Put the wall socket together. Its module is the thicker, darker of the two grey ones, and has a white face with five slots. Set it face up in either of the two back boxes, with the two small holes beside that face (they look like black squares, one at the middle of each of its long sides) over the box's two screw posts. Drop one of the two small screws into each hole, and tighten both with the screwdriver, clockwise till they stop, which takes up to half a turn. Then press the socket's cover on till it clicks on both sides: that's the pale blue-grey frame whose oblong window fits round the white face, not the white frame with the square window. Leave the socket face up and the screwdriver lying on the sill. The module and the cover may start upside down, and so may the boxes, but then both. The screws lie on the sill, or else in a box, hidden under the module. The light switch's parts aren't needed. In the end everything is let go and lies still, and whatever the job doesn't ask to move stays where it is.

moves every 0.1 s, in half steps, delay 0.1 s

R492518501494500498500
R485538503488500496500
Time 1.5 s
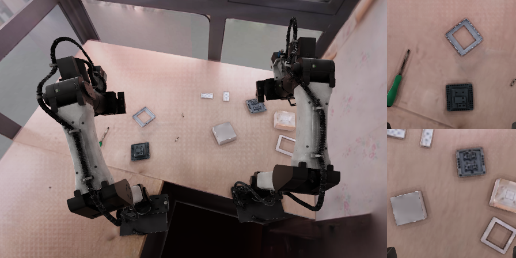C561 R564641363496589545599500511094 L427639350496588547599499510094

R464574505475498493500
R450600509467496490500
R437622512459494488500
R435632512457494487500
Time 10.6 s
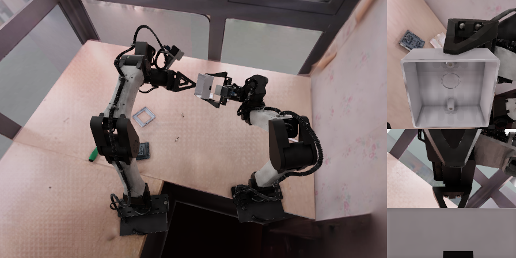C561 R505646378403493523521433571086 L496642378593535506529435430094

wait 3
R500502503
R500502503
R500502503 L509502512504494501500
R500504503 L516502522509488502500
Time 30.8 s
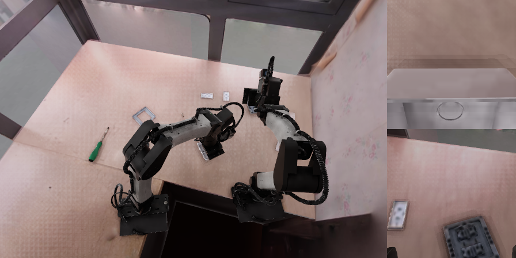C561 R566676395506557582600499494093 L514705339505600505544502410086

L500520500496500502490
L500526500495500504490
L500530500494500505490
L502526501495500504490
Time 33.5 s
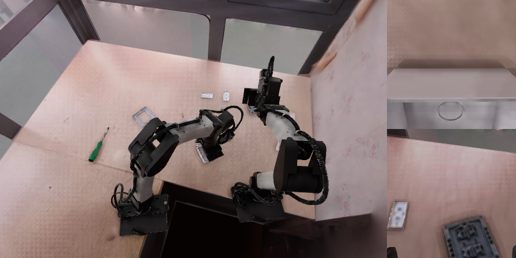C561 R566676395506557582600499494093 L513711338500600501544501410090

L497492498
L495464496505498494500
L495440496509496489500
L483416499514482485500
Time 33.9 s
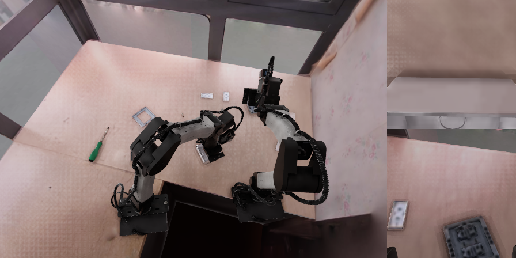C561 R566676395506557582600499494093 L514711339501600502544501410094

L470398499519468482500
L437404497517438488500
L410418496514410495500
L387438498508390499500
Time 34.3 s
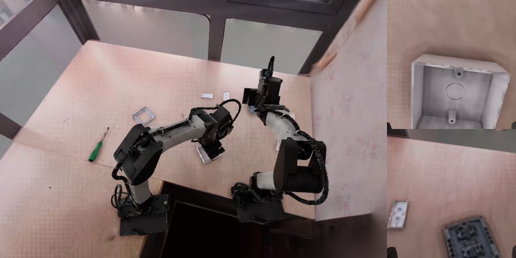C561 R566676395506557582600499494093 L510697340511599513562503422094

L374448496507378501500
L362460494508368499500
L358468494511362499500
L354478493515356497500
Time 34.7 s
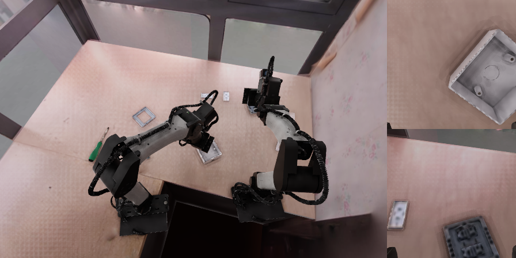C561 R566676395506557582600499494093 L497692341506598520593501464094

L352484491516354495500
L349486492521354493500
L349486492523354493500
L352488491526356492500
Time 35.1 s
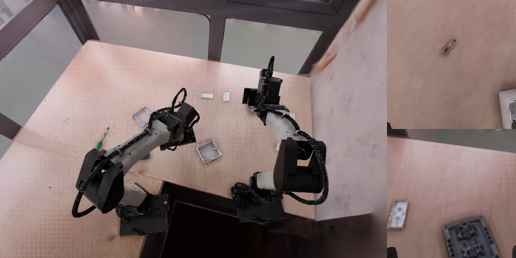C561 R566676395506557582600499494093 L475691342494596527591494541094

L353488490529358492500
L361492490532364492500
L367496493536370493500
L378506494536382495500
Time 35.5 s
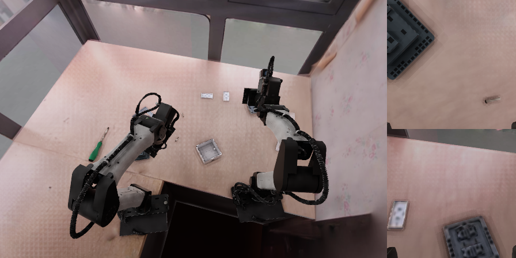C561 R566676395506557582600499494093 L454691342480594529543482588094

L386512497536390495500
L401520497528408499500
L415526495520424503500
L442538493501450508500
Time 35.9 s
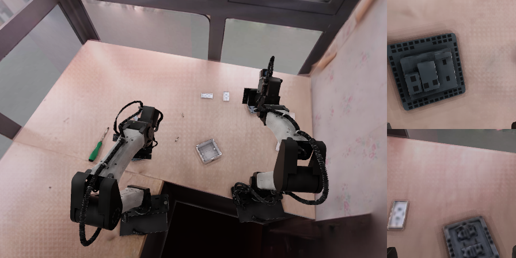C561 R566676395506557582600499494093 L441696342471592526500473596094

L459552491483470512500
L473556486472484514500
L475548486472492514500
L479518491483494512500
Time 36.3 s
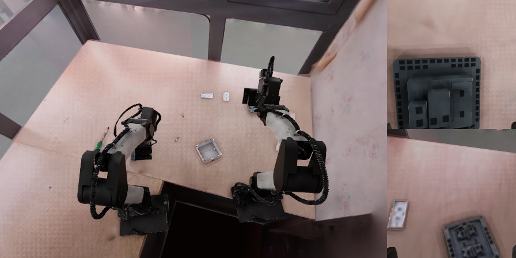C561 R566676395506557582600499494093 L437708340466594509486486598094

L480494500497496510500
L482478506505496509500
L482478504505496509500
L482478501504496511500
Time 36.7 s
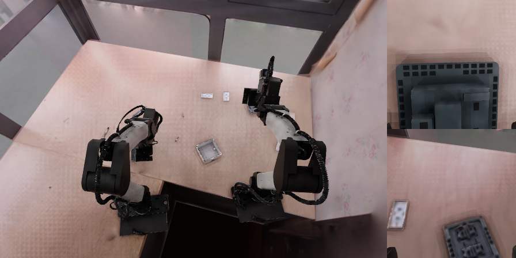C561 R566676395506557582600499494093 L437710340465594505486489598094

L482478501504496511500
L484480501504496508500
L490484497501498506500
L492488494
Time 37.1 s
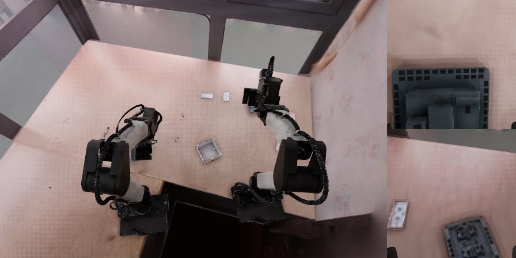C561 R566676395506557582600499494093 L435708341462592507485486598094

L497494490
L499498489
L500500490
L501500496
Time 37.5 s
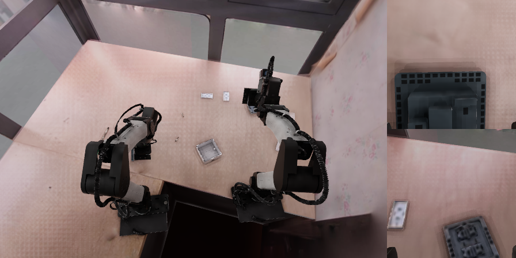C561 R566676395506557582600499494093 L434707341461592507485487598094

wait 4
L505510496496502499500
L510520490490502500500
L510530490484502501500
L509538489479502501500
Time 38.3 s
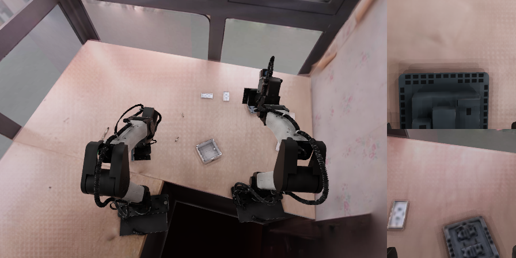C561 R566676395506557582600499494093 L434707340461592505485488598094

L509538492479502501500
L509532495482502501500
L509522495487502500500
L508516493490502500500
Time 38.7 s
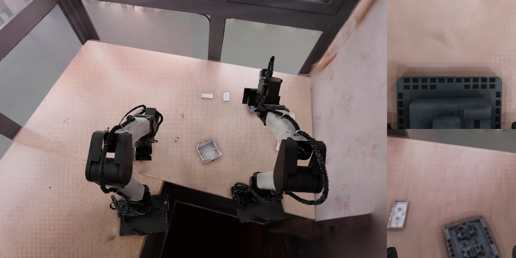C561 R566676395506557582600499494093 L434712340460592498484495599094

L507514491493502499500
L507512491493502499500
L507512491493502499500
L507512491493502499500
L507512491494502501500
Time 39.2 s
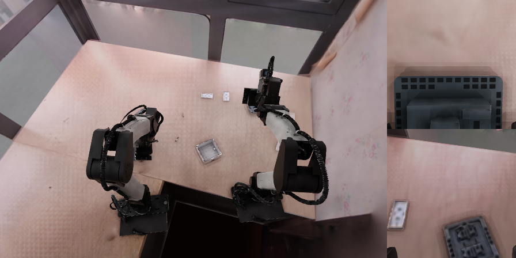C561 R566676395506557582600499494093 L434712340460591497485497599094

L506508492
L502506494
L499504494
L499504494
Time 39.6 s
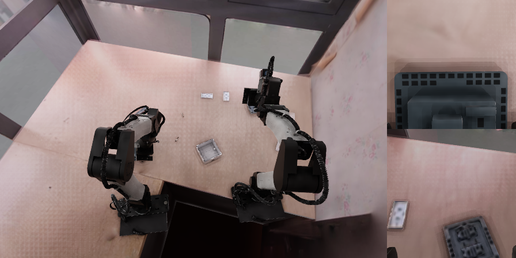C561 R566676395506557582600499494093 L435713339459591496486498599094

L499504494
L499504494
L499502494
L499502494
L499502494
L499502494
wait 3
L500502497498500499460
L500502497498500499460
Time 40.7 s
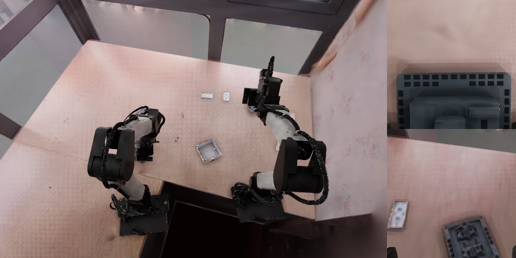C561 R566676395506557582600499494093 L435713339459591495486499599087

L500500503501500498460
L500500503501500498460
L500500503501500498460
hold
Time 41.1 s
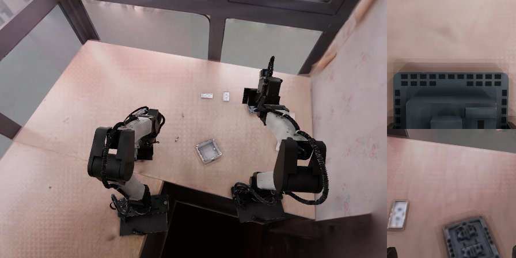C561 R566676395506557582600499494093 L435713339459591495486499599081

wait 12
R472482494512488517472 L506484499508502496490
R446464488525478532472 L510466497516504492490
R410442466538464552485 L528442496518512474490
R386426442547452567500 L543422503516520459490
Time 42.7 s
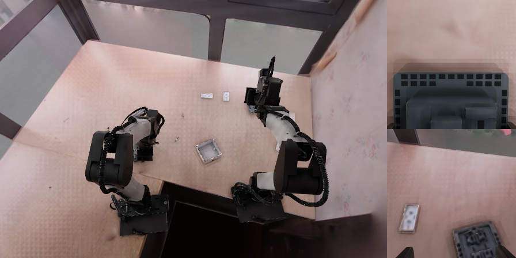C561 R562674395497552586600507500066 L436711338463593499486495599081

R366412421549438576500 L571400512508536438490
R354402407550426579500 L594384520503548421490
R352404397544416574500 L609362539512558413490
R353406389538408568500 L616354540522566410490
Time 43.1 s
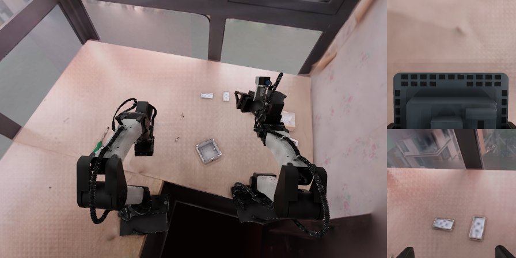C561 R543662383455519587585540535065 L448695343499599513502487599081

R354414384531402557500 L617350535532570411490
R356420378528400549500 L617346535539570411490
R364438384517400536500 L615338538550570412490
R372454388510404526500 L614334543559570414490
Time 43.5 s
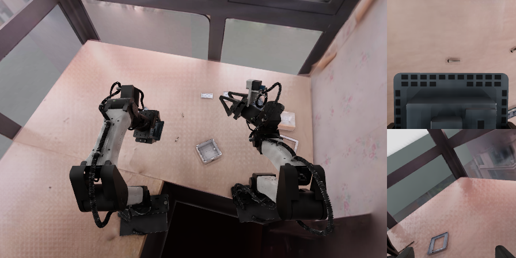C561 R523651371422493563552550570065 L461677349539590520521470593081

R392464408505420516500 L608338543565568416490
R406466429504434508500 L605342544570566420490
R425464462504460505500 L591356540567556430490
R437474487500478503500 L578366540563546438490
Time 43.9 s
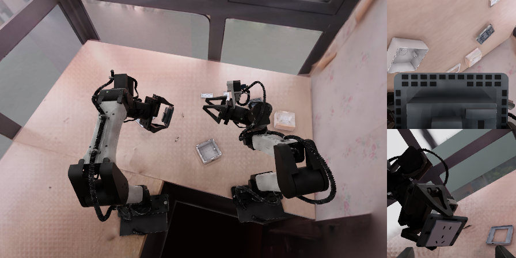C561 R505646359405484526515550585065 L476658354575563522530439573081

R445486495497488500500 L557394537554534453490
R446492504494494501500 L548416530544526466490
R466500511493502499500 L533436523533518477490
R481510518491506498500 L521448519527512485490
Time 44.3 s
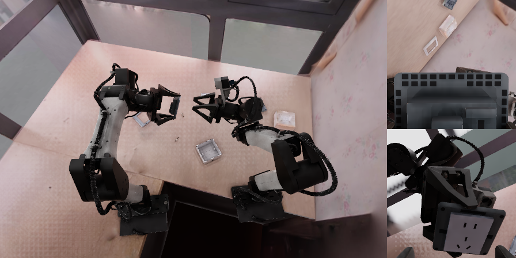C561 R495641355402481512502546589065 L484647357589542519525422557081

R496516522490510497500 L514456518523508490490
R497516520490510497500 L511458519522508492490
R497514520490508497500 L511460519522506492490
R498514519490508497500 L512460517520506490490
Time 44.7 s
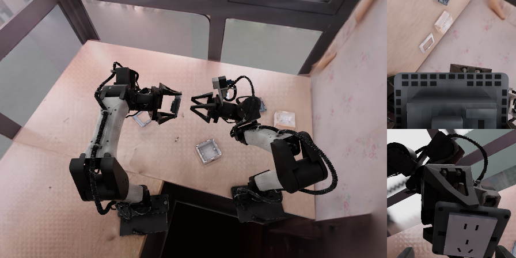C561 R495641356403482513503547588065 L484646358589540519524420555081

R496510515491506498500 L509468512516506492490
R497510510493504499500 L507478508509504495490
R498506506 L504488505
hold
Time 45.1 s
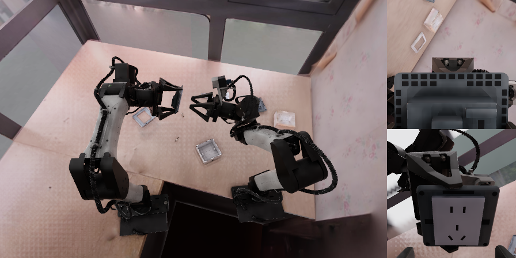C561 R494643358403483517506550586065 L485642359591536520522415548081

hold
L497504500
L498504499
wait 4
R500498497
R501498496
R494498508502508501500
R486496517503516500500
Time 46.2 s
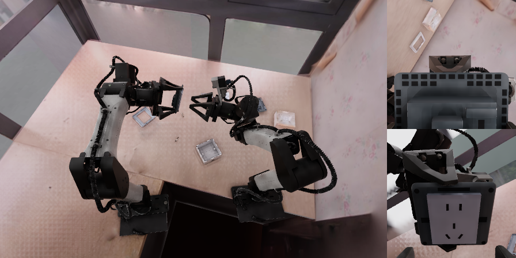C561 R494643358403483517507551586065 L486642360592535520522415548081

R479496517503516500500
R477494517503512500500
R477494513503506500500
R476494512503502500500
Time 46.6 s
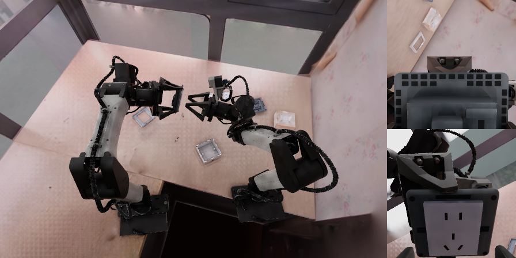C561 R490642359404482521509549586065 L486642360592535520522415548081

R476500512501500498500
R477502510501498498500
R480502510
R481500508501498498500
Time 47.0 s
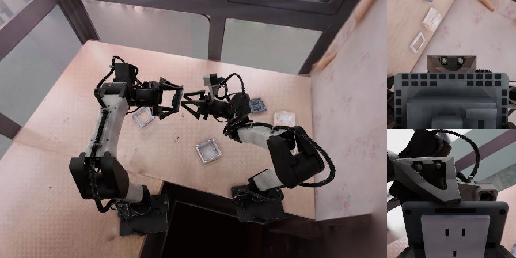C561 R486641360403482518507550587065 L486642360592535520522415548081

R488500506
R494500505
R495500504
R496500502
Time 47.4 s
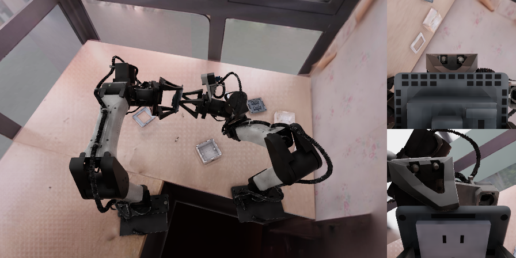C561 R485641361403482518507550587065 L485642360591535520522415548081

R496500502
R496500502
R496500502
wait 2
R499500502500500500460
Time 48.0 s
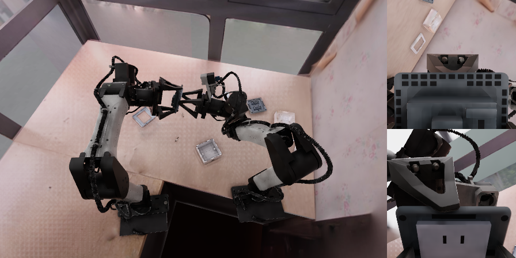C561 R485641361403482518507549587065 L485642360591535520522415548081

R499500502498500499460
R499502502498500499460 L502500497
R499500502498502499460 L504500498
R499502502498502499460 L504500498
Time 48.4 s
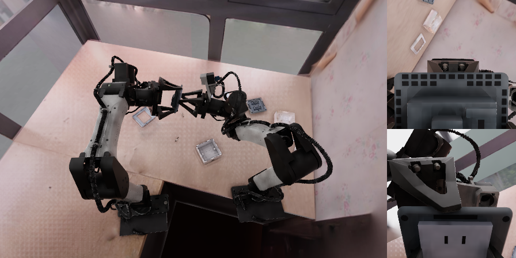C561 R485641361403482517507548587050 L485642360591536521522415548081

R500502503 L504500498
hold
L504500498
L504500498
L504500498
L504500498
L504500498
L504500498
L504500498
L504500498
L504500498
L504500498
L504500498
L501500498500500500514
L500500500500500500514
R500500500 L501502493497502500513
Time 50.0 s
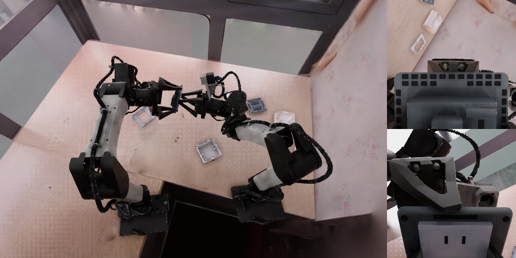C561 R484642361403483518508550586050 L485642360591536520523415548093

R505496496502498501490 L499502489497502500500
R518494494 L474492482500504500500
R530496491 L451482475
R535508491497498500490 L434472481512504501500
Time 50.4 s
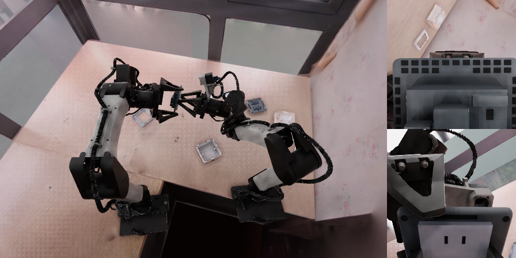C561 R484643361403484519508551586050 L484642356592536517524416549094

R539520492490500497490 L424468494522504504500
R538550481468506485490 L442490493547516511500
R531578466446508475490 L460506487569526518500
R536604444428514459490 L475510480587536522500
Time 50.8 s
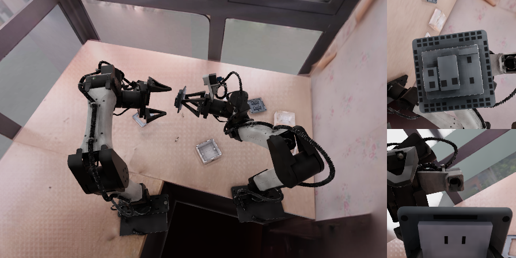C561 R488646361403491524515558580050 L475640355591537519530410531094

R542630436416520445490 L479510481593538524500
R549640424416520429490 L479518481594538525500
R553646419419518419490 L479526481592536526500
R556628425429516409490 L477548487586530526500
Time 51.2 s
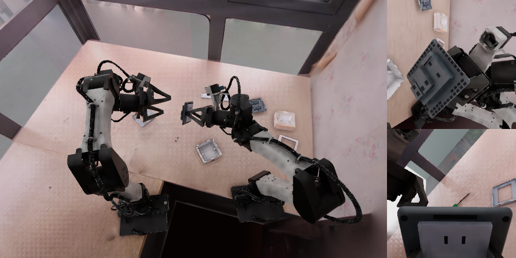C561 R494659352409528531541574553050 L474642352591537517540410483094

R559608424440512405490 L478566493579526526500
R563596425449506400490 L478606503568520523500
R566596428454502396490 L476634514563516523500
R568600432459496390490 L475650516551510519500
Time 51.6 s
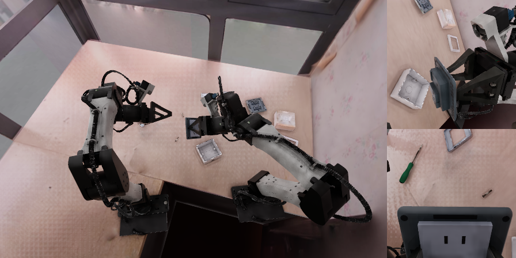C561 R498670343434572522574557536050 L474657348591538515541420455094

R569594434466492387490 L474648518546508518500
R558582441474484394490 L475618516533504516500
R550570448479480400490 L479596514519502512500
R540562468486482426490 L479560517513500510500
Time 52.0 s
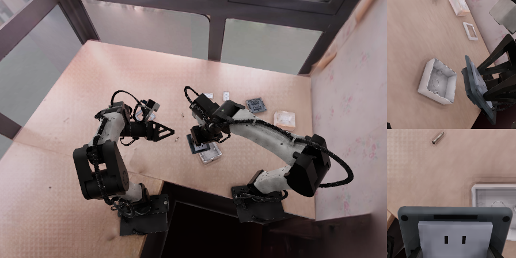C561 R501680336473596508590522538050 L474674345591539515540427445094

R534556486490486451490 L480536520511498509500
R538550504492496474490 L480520520508496509500
R535546514494500488490 L481518515507496508500
R537548514493506492490 L482516514502496507500
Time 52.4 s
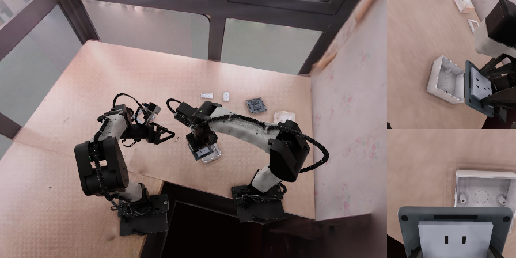C561 R504688335496600504588501547050 L474678346591539516540430442094

R541554509491508493490 L481516511502496507500
R530544501492506494490 L484514511501496506500
R520532498492504497490 L489510507
R512526494492504497490 L495506504
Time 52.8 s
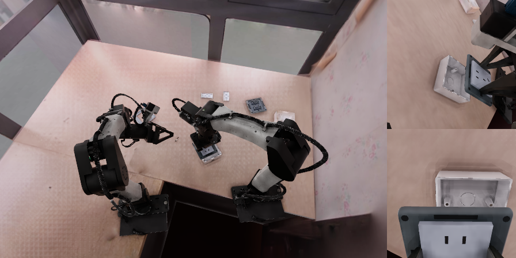C561 R507691336499600503589500545050 L472680347590541518543431442094

R512524494492506497490
R513524493492506497490
R513524493492506497490
R512520494494506498490
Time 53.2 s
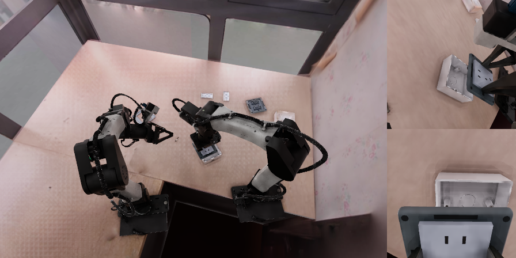C561 R508693336499600503589499545050 L471680348589542518544432442094

R506514495496504499490
R501506496
R498502496
R498500496
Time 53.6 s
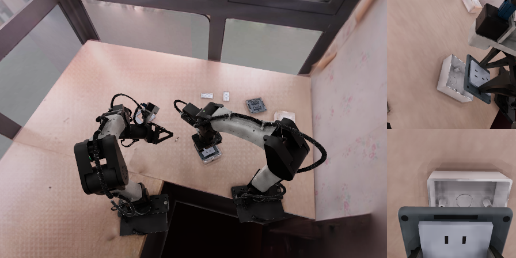C561 R509694336500600502590499545050 L471681348589542518544432442094

R498500496
R498500496
hold
hold
hold
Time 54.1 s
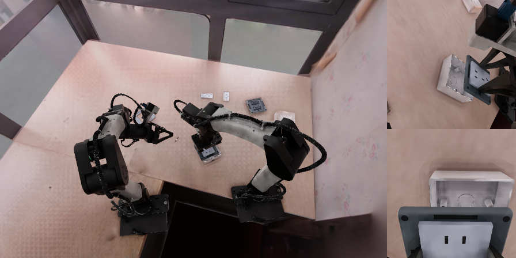C561 R509694336500600501590500544050 L471681348589542518544432442094

hold
hold
R506512505
R513524510
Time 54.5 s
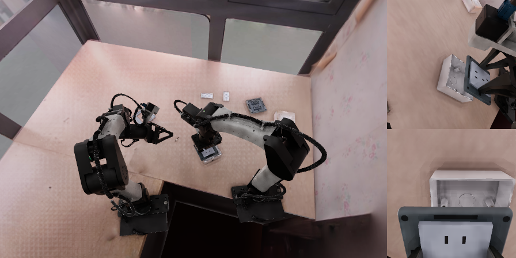C561 R509695336500600501590500544050 L471681348589542518544432442094

R515532514
R511530516
R503522515502494501490
R500518513503492502490
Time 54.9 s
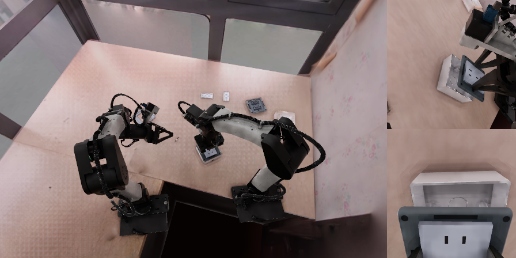C561 R512700337501600500591499541050 L471681348589542518544432442094

R499516512503492502490
R500516510502492501490
R500514510502492501490
R498516509502492501490
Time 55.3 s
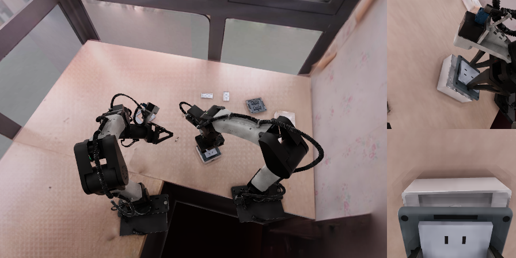C561 R512702338500600500591500541050 L471681348589542518544432442094

R499516507502492501490
R499512507503494500490
R498508506502494501490
R498502506502494501490
